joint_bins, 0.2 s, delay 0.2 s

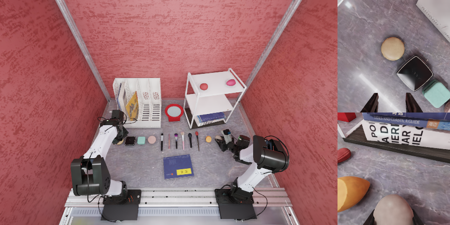R joints -17 103 21 45 -41 -26, 349 -303 22, 77 44 -46, 49 -87 -2, 35. L joints 3 83 63 -55 -13 -41, 300 361 127, 24 25 -94, 72 -69 0, 32. Camera -110 58 884, 63 -1 -78, -1 -100 0

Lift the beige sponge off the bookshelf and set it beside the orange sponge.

128 128 128 128 128 128 55 128 128 128 128 128 128 89
